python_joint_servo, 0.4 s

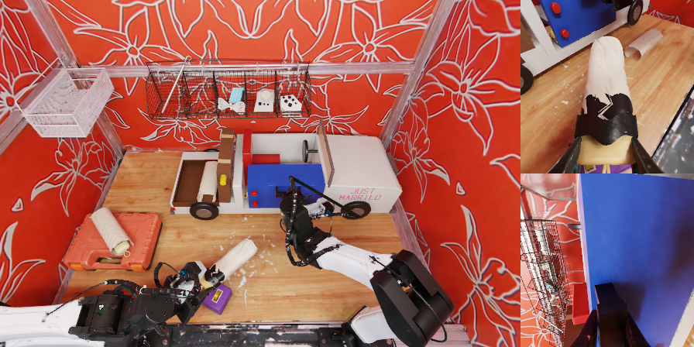R joints 36 81 39 23 36 102, 380 -146 180, 96 -2 -28, -28 0 -96, 24. L joints -85 31 25 -31 -33 -20, 110 99 155, 60 -62 -51, -73 -68 -3, 42. Camera -127 -54 874, 65 1 -76, 0 -100 -1
right.servo_j([0.634, 1.420, 0.673, 0.404, 0.623, 1.779])
right.gripper.move(0.024)
left.servo_j([-1.490, 0.546, 0.429, -0.538, -0.581, -0.357])
left.gripper.move(0.042)

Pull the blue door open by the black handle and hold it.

right.servo_j([0.640, 1.414, 0.680, 0.468, 0.597, 1.758])
right.gripper.move(0.000)
left.servo_j([-1.489, 0.529, 0.440, -0.510, -0.615, -0.355])
left.gripper.move(0.000)
